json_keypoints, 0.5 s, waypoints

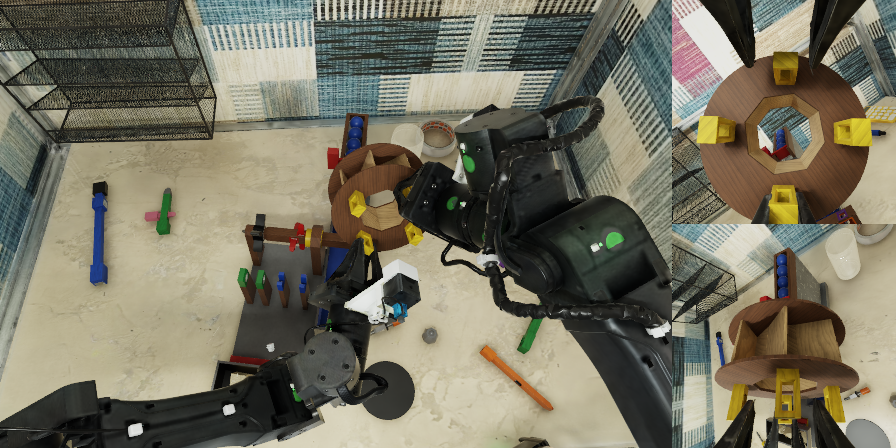R 317 -154 352, 64 33 -69, -18 -81 -55, 42. L 291 -92 266, 97 -25 5, -19 -81 -55, 17. Camera 19 -46 827, 49 -2 -87, -5 -100 -1
{"right": {"points": [240.2, -193.1, 435.0, 322.9, -128.9, 368.7, 311.6, -178.9, 334.7]}, "left": {"points": [175.5, -61.7, 260.5, 287.9, -107.3, 255.7, 294.9, -77.2, 276.1]}}

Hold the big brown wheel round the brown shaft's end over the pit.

{"right": {"points": [245.6, -191.0, 428.3, 328.1, -127.0, 361.8, 316.9, -176.6, 328.1]}, "left": {"points": [175.5, -61.8, 260.5, 289.5, -100.4, 260.5, 293.3, -84.1, 271.5]}}
